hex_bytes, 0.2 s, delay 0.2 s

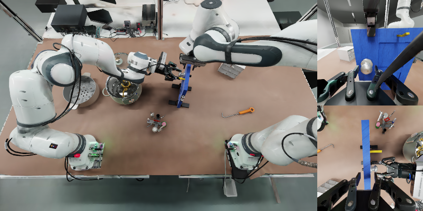R 174 635 478, 0 100 0, -98 0 19, 46. L 138 747 500, 95 26 -20, -20 1 -98, 55. Camera 935, -1 94 35, 100 1 0

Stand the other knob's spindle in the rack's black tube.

80080080080080080083A7FB7FF7FE80080080066A
